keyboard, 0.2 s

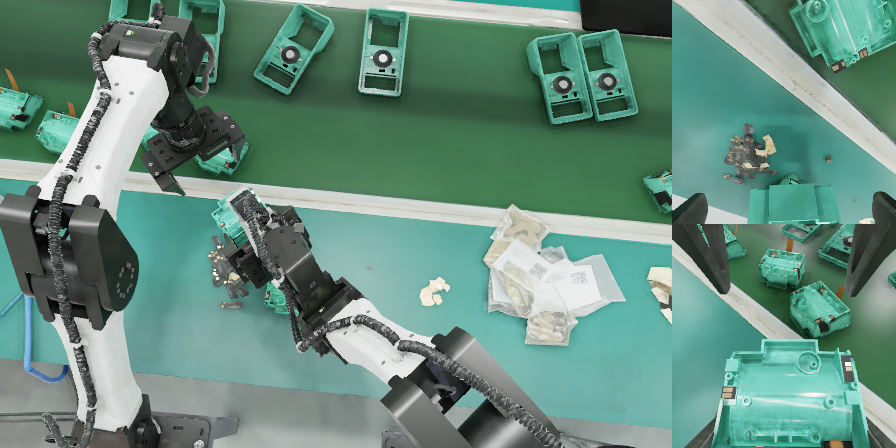R -121 764 266, -55 47 69, 78 0 63, 72. L -187 739 344, 13 98 -14, 80 -2 59, 93. Camera 865, 1 94 33, 100 -1 0

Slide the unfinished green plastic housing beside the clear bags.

R> d26 f1 w10 e2 x7 L> a1 f6 w13 i4 e7 j2
